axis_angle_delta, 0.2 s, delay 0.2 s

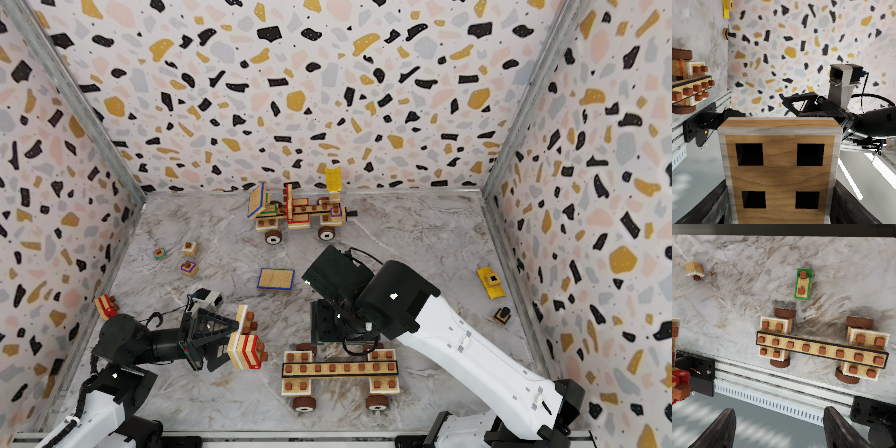R 156 -83 277, 22 32 -92, 12 -95 -30, 63. L 157 96 249, 10 -99 2, 16 4 99, 63. Camera -118 -107 907, 63 2 -77, 0 -100 -3

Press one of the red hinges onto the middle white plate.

right position: 0.1 -0.3 -11.0; rotation: -0.78 0.60 -0.18 20.5
left rotation: -0.03 -1.00 0.03 0.1; gripper: 2.2
